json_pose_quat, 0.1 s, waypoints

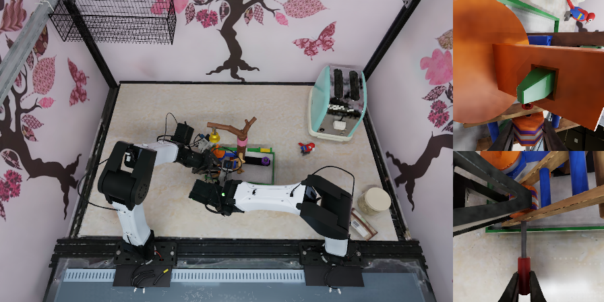R 205 62 55, 53 8 -84, -12 -98 -17, 12. L 290 63 52, -9 -85 -52, -8 -51 86, 29. Camera -120 42 918, 49 0 -87, 0 -100 0
{"right": {"position": [0.205, 0.062, 0.055], "rotation": [0.067, -0.957, 0.084, -0.271], "gripper": 0.012}, "left": {"position": [0.290, 0.063, 0.052], "rotation": [0.491, 0.869, -0.055, -0.018], "gripper": 0.029}}

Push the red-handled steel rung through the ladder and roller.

{"right": {"position": [0.219, 0.059, 0.055], "rotation": [0.069, -0.959, 0.080, -0.263], "gripper": 0.000}, "left": {"position": [0.289, 0.063, 0.053], "rotation": [0.493, 0.868, -0.054, -0.022], "gripper": 0.000}}
